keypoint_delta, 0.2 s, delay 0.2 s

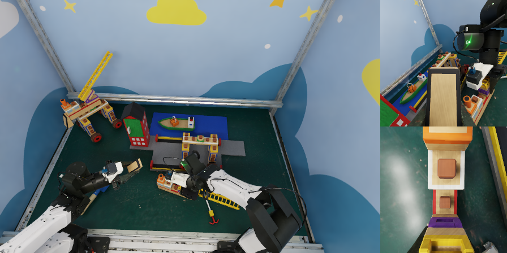R 3 852 335, -38 92 13, 28 -2 96, 32. L -179 685 351, 90 7 44, 40 32 -86, 31. Camera 901, 3 78 62, 100 -3 0

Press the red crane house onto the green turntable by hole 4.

R514455499501495528481496468 L500500500488490527512510474
